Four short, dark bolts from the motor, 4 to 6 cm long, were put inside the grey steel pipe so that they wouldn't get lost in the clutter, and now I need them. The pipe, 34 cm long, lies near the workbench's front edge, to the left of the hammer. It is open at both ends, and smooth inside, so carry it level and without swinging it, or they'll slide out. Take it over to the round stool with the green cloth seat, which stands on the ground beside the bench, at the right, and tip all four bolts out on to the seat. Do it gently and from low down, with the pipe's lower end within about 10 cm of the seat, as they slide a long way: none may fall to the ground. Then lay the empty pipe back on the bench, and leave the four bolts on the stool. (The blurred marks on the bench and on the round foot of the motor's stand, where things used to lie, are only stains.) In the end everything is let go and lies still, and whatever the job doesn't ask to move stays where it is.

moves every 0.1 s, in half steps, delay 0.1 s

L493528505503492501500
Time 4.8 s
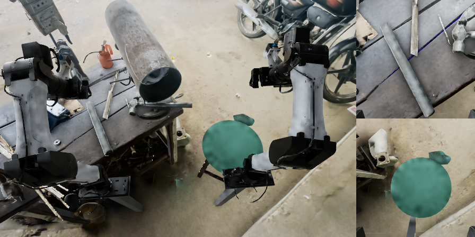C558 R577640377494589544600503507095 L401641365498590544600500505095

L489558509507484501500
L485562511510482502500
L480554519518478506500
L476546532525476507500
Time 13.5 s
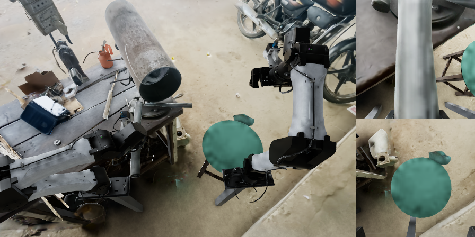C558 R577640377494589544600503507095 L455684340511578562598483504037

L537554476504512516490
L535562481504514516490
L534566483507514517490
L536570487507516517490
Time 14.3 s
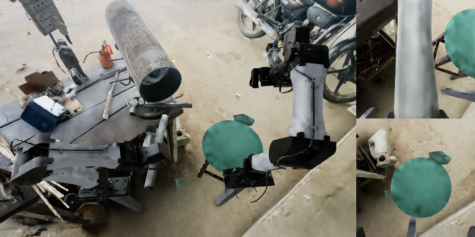C558 R577640377494589544600503507095 L476699334523578559597485482037

L543578499509526516490
L545580498507528517490
L547580498506530515490
L545578498505530513490
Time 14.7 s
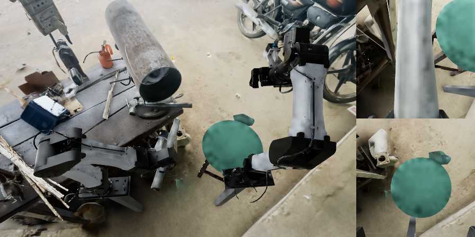C558 R577640377494589544600503507095 L486710334528577557595488470037

L546578502505530513490
L550576505505532513490
L553572508506530510490
L559568512506532508490
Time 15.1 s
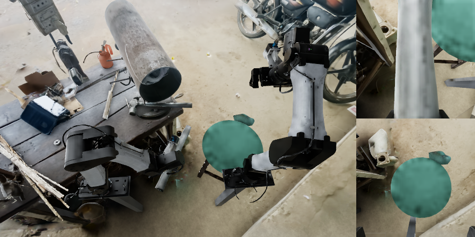C558 R577640377494589544600503507095 L495722334533578553589492456037

L559566516508530508490
L555568518506530508490
L552570520506530508490
L549574518506530508490
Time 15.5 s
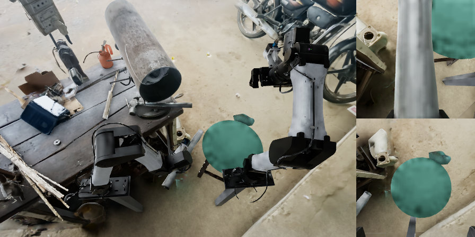C558 R577640377494589544600503507095 L506731336540578549582493444037

L546574517506530510490
L546576516505530511490
L546578516505530511490
L543578514504530509490
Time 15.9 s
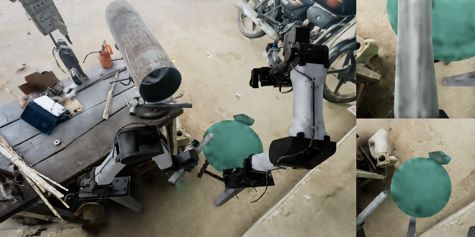C558 R577640377494589544600503507095 L517741340545577545574495433037

L536578513504530509490
L527574508502528510490
L519566505502524510490
L513558501502520510490
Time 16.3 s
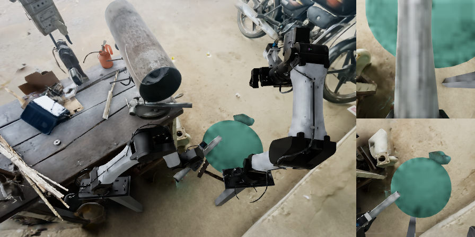C558 R577640377494589544600503507095 L525751342550577540566497424037

L506550500501518508490
L499542498499514509490
L493542499499512509490
L490540498499510509490
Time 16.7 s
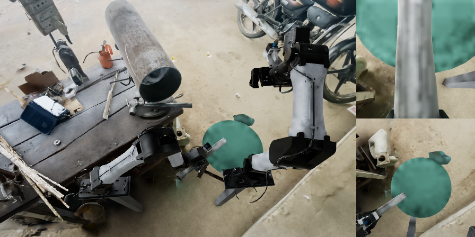C558 R577640377494589544600503507095 L530754343552576538560498420037

L488542497498508510490
L487544495498508510490
L487544495497508508490
L485542495498508510490
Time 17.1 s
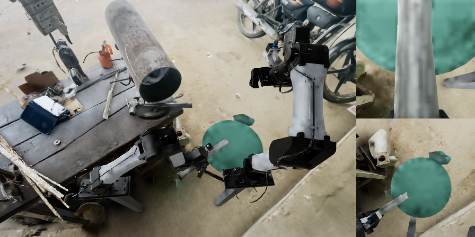C558 R577640377494589544600503507095 L532756344553576537558499419037

L481538495498506510490
L481532495497506508490
L478530494497504508490
L478530494497504508490
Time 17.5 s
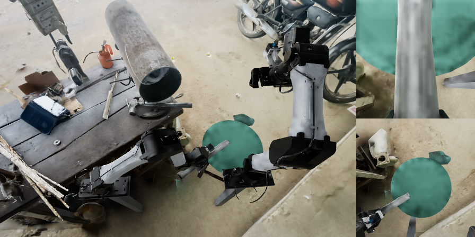C558 R577640377494589544600503507095 L532757344554576536556499417037

L476530495497502508490
L478530494497502508490
L478526494499502507490
L483518496
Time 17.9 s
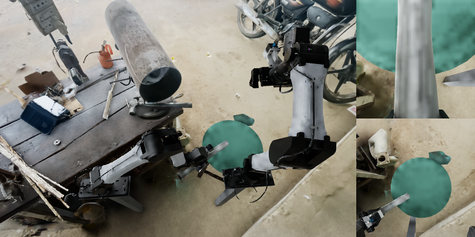C558 R577640377494589544600503507095 L531760343552578535556499417037

L490508496
L494502496
L492502497
L495502498
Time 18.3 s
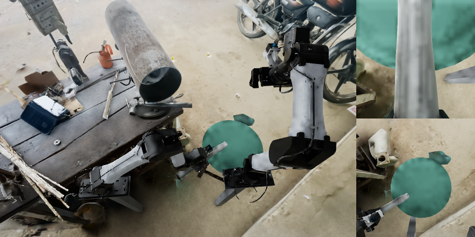C558 R577640377494589544600503507095 L530761343552578534555500417037

hold
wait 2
L500498500494500507490
L500498500490500513490
L500498500487500521490
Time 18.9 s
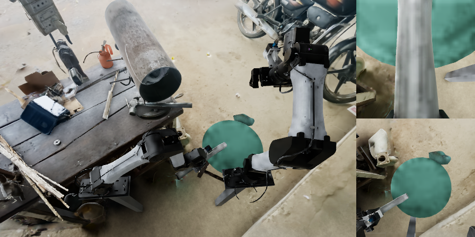C558 R577640377494589544600503507095 L528762343550580533555500417037

L503494501484500524490
L504488500482500525490
L502486499482498525490
L497486497482498525490
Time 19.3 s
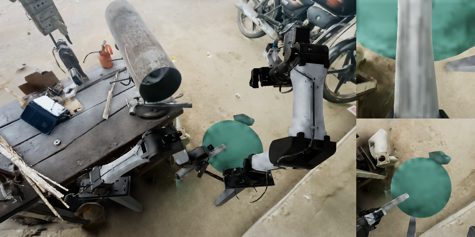C558 R577640377494589544600503507095 L529763343541587528555500416037

L494484496483498522490
L493482494484498520490
L492482497486498519490
L494480496487498516490
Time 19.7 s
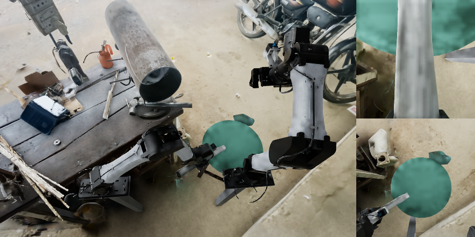C558 R577640377494589544600503507095 L529763343534591522555500416037

L497476497488498514490
L497476497490498513490
L497476497490498513490
L497474499492498512490
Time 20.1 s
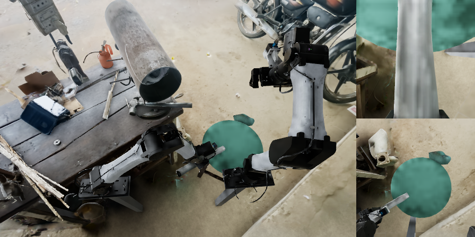C558 R577640377494589544600503507095 L529762343530593520555500416037

L500474500491498510490
L497474499492498512490
L497474499492498512490
L497474499492498512490
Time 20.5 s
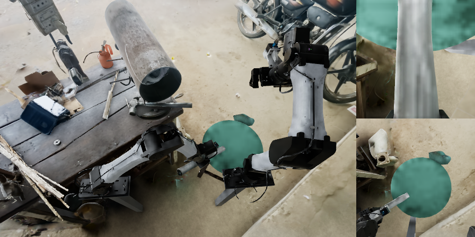C558 R577640377494589544600503507095 L530760343527594518555500416037

L495474498492498512490
L495476498492498512490
L492478497492498512490
L492480497493498509490
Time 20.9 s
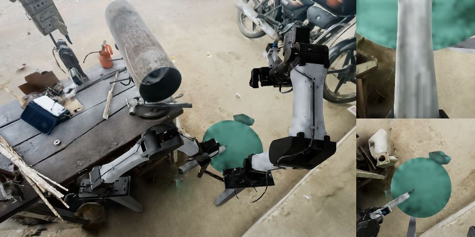C558 R577640377494589544600503507095 L531759344525595517555500416037

L492484497492498508490
L491486495494498507490
L492484497494498507490
L494484496494498507490
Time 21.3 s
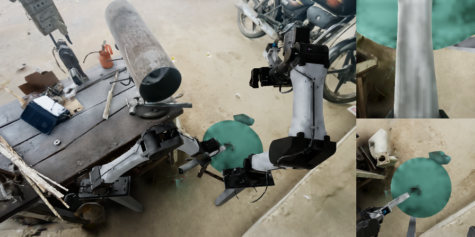C558 R577640377494589544600503507095 L531759344524596516555500416037

L494486496496498506490
L494488496496498506490
L492490497
L495490498
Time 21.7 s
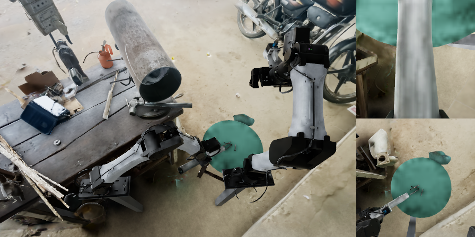C558 R577640377494589544600503507095 L530758343521597514555500417037

L500490500
L505488502
L508488503
L508490503
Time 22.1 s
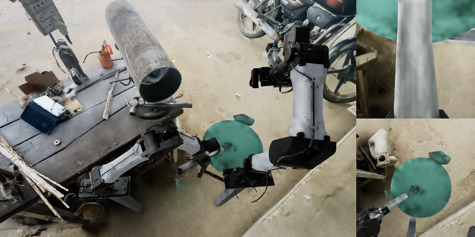C558 R577640377494589544600503507095 L529758343520597513556500417037

L505496502
hold
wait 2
L476476495505490491490
L451450488509478485490
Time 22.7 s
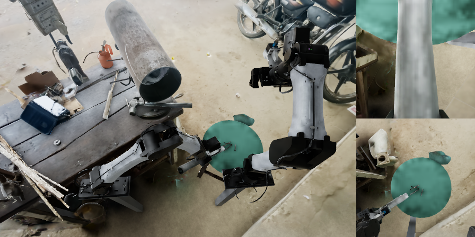C558 R577640377494589544600503507095 L529756343522597514556499417037

L424422480513468479490
L422406481518460475490
L428404485523456471490
L428408483523454471490
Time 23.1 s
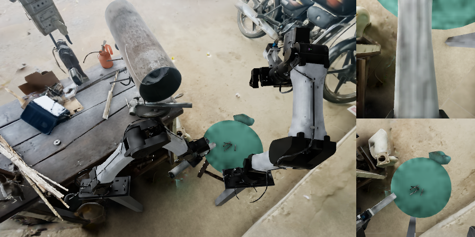C558 R577640377494589544600503507095 L514742339526594523570498428037

L422414481521454474490
L416418481522454475490
L410420488522452480490
L406420494523452482490
